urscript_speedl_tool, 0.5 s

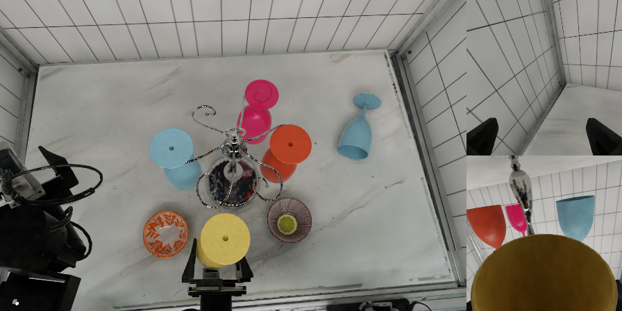R -20 606 22, -2 9 100, -99 -15 0, 80. L -350 477 140, -65 13 75, 75 27 60, 92. Camera 802, 2 95 32, 100 -2 0

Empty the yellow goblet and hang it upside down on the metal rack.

speedl(in_tool([0.015, -0.065, 0.062, 0.20, 0.00, -0.17]), a=5) # right
rq_move(51) # right
speedl(in_tool([0.000, 0.000, 0.000, 0.00, 0.00, 0.00]), a=5) # left
rq_move(0) # left
